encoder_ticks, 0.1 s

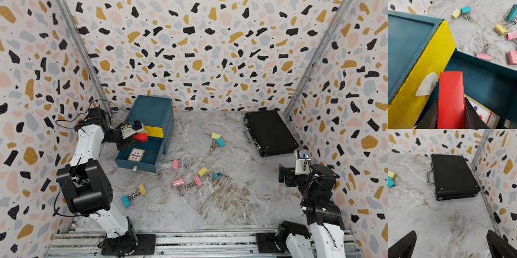R joints -13 27 32 -32 -4 -12, 233 -346 210, 88 -14 -46, -7 -98 16, 89. L joints 17 97 83 -60 44 87, 379 304 201, 42 -61 -67, -91 -33 -26, 27. Camera -147 76 874, 66 -3 -75, -1 -100 3
1901,2361,2412,1679,2003,1915,89,2242,3149,2998,1368,2550,3042,27

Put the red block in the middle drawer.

1901,2361,2412,1679,2003,1915,89,2259,3157,3003,1336,2575,3055,0
